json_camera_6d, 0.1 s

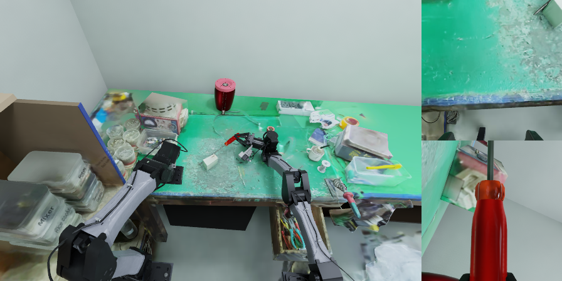R 141 -19 1062, -94 -30 18, -8 -30 -95, 25. L -156 142 793, 1 22 98, 100 7 -3, 54. Camera 868, 3 -67 -74
{"right": {"position": [0.141, -0.019, 1.062], "rotation": [-0.342, 0.904, -0.258, -0.084, -0.303, -0.949], "gripper": 0.025}, "left": {"position": [-0.156, 0.142, 0.793], "rotation": [0.069, -0.973, 0.220, 0.998, 0.065, -0.027], "gripper": 0.054}}

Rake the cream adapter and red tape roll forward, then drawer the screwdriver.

{"right": {"position": [0.155, 0.004, 1.046], "rotation": [-0.166, 0.922, -0.350, -0.033, -0.360, -0.932], "gripper": 0.000}, "left": {"position": [-0.156, 0.142, 0.794], "rotation": [0.070, -0.973, 0.220, 0.997, 0.066, -0.027], "gripper": 0.055}}
